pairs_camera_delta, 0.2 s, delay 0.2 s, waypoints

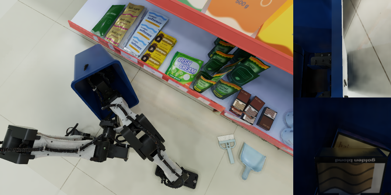R -251 -132 851, -44 -65 62, 86 -49 9, 81. L -145 65 752, 14 -86 49, 16 51 84, 6. Camera 861, 0 -23 -97

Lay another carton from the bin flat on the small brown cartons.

R: position x=+0 y=-2 z=-1 rotation rx=-0.5 ry=+0.1 rz=-0.1 grip=-61 | L: position x=+1 y=+0 z=-1 rotation rx=+0.2 ry=+0.2 rz=-0.1 grip=-6
